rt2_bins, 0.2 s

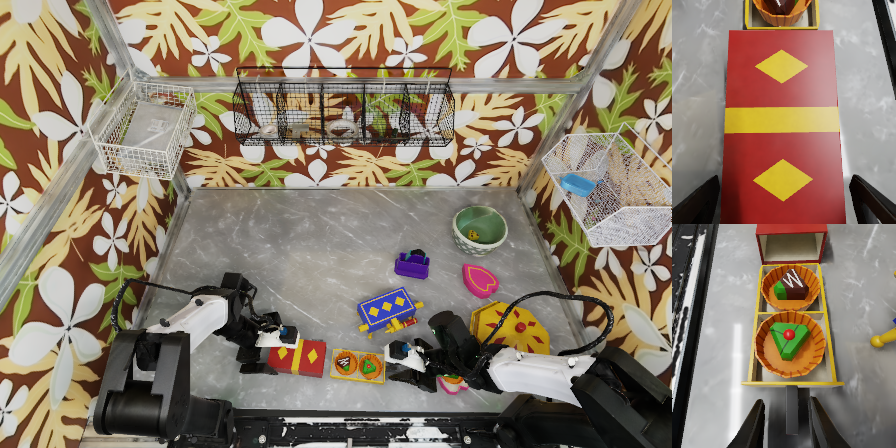R 137 -75 23, 4 76 -65, 100 -9 -4, 29. L 176 199 35, -9 -55 -83, -99 14 1, 92. Camera -117 59 888, 63 0 -78, 0 -100 0

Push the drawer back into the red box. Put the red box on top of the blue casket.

0 127 128 126 128 129 128 171 127 128 127 128 129 128 0
